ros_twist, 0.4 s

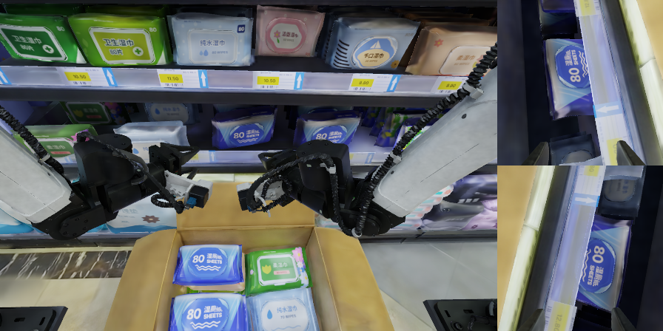R 302 -44 64, 79 52 -33, 26 20 94, 50. L 308 117 79, 75 -61 -25, -19 16 -97, 51. Camera -73 2 431, 72 -2 -70, -2 -100 1

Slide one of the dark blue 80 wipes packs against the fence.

right_twist: {linear: {x: -0.005, y: -0.052, z: -0.014}, angular: {x: -0.02, y: 0.05, z: 0.02}}
right_gripper: {position: 0.050}
left_twist: {linear: {x: 0.010, y: -0.091, z: -0.004}, angular: {x: 0.00, y: -0.01, z: 0.12}}
left_gripper: {position: 0.050}
